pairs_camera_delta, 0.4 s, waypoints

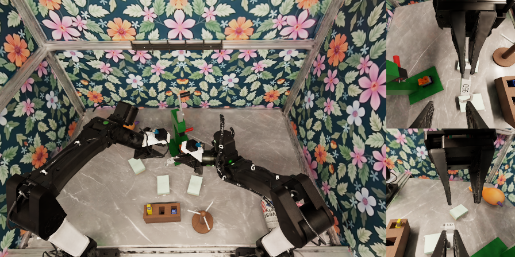R -54 109 780, -97 4 23, 9 -85 53, 8. L -114 80 782, 72 36 59, -3 87 -50, 40. Camera 885, -1 -64 -77

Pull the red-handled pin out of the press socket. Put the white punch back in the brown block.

R: position x=-16 y=+103 z=-9 rotation rx=-9.3 ry=+22.7 rz=-18.7 grip=-8 | L: position x=-5 y=+5 z=-12 rotation rx=-1.1 ry=+1.8 rz=+1.5 grip=+1
